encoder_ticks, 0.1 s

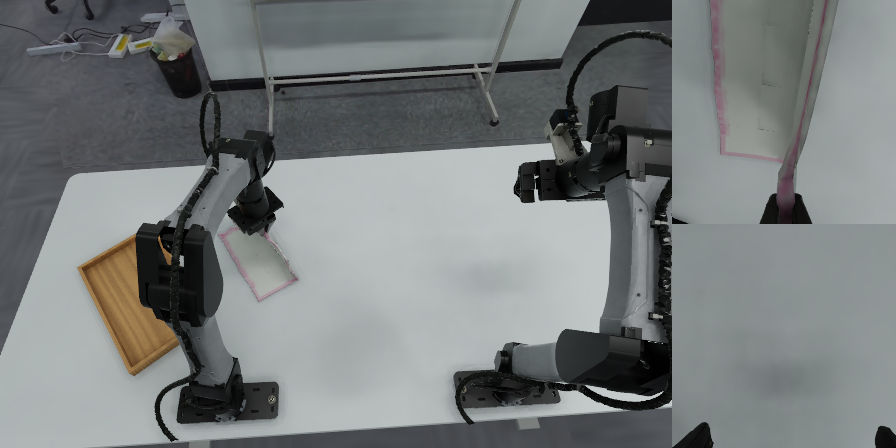R joints -13 76 98 -84 -5 -11, 273 -328 318, 47 -2 -88, -2 -100 1, 93. L joints -12 105 91 -76 0 -50, 332 208 137, 0 0 -100, 61 -79 0, 9. Camera -150 46 891, 54 0 -84, -5 -100 -3
1899,2918,3168,1093,1987,1928,93,1911,3243,3078,1186,2051,1480,9

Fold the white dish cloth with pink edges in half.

1899,2918,3168,1093,1987,1928,93,1932,3215,3020,1213,2050,1520,0
